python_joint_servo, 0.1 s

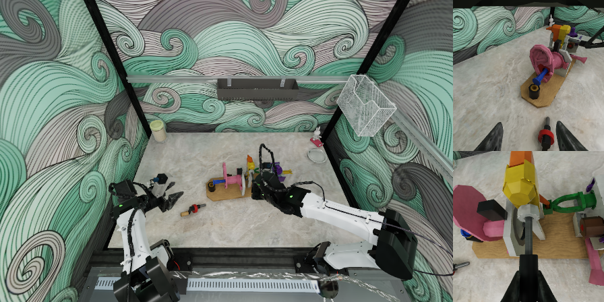R joints 50 77 50 -20 19 41, 275 -54 151, 67 30 -68, 15 -95 -27, 17. L joints 33 52 36 -46 66 60, 232 273 194, 66 -66 -36, -71 -71 0, 59. Camera -132 66 861, 65 1 -76, 1 -100 0
right.servo_j([0.875, 1.349, 0.880, -0.344, 0.338, 0.710])
right.gripper.move(0.017)
left.servo_j([0.584, 0.913, 0.625, -0.803, 1.156, 1.048])
left.gripper.move(0.059)

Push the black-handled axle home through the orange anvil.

right.servo_j([0.870, 1.361, 0.886, -0.322, 0.352, 0.699])
right.gripper.move(0.000)
left.gripper.move(0.060)
